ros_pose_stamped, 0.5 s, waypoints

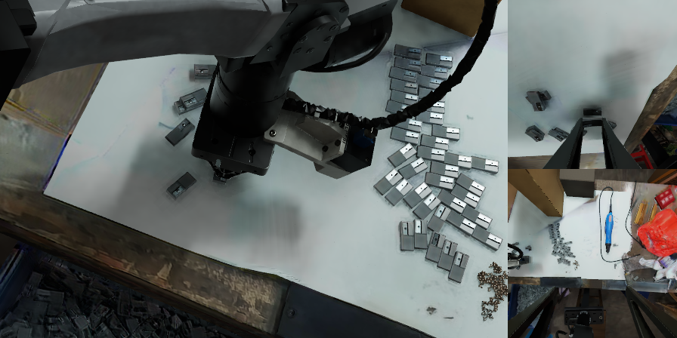R 274 -354 312, 46 -1 -89, -1 -100 1, 93. L 301 9 32, -7 0 -100, -100 -6 7, 26. Camera 1 -1 699, 41 -2 -91, 29 -95 15
right_pose: {position: {x: 0.2745, y: -0.3544, z: 0.3124}, orientation: {x: 0.971, y: -0.004, z: 0.237, w: 0.004}}
right_gripper: {position: 0.0932}
left_pose: {position: {x: 0.3008, y: 0.0088, z: 0.0320}, orientation: {x: 0.727, y: -0.686, z: -0.027, w: 0.025}}
left_gripper: {position: 0.0265}

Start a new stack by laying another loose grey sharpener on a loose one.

right_pose: {position: {x: 0.2744, y: -0.3544, z: 0.3125}, orientation: {x: 0.971, y: -0.004, z: 0.238, w: 0.004}}
left_pose: {position: {x: 0.2995, y: 0.0105, z: 0.0205}, orientation: {x: 0.726, y: -0.686, z: -0.032, w: 0.024}}
left_gripper: {position: 0.0160}
